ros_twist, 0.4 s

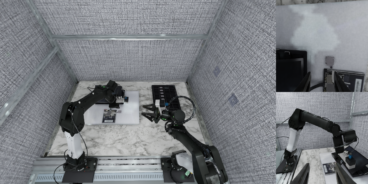R 226 -96 307, 17 97 16, 99 -17 -3, 45. L 389 91 107, 14 -31 -94, -99 -2 -14, 39. Camera -122 -59 902, 63 0 -78, -1 -100 0

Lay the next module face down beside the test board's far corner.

finished: true
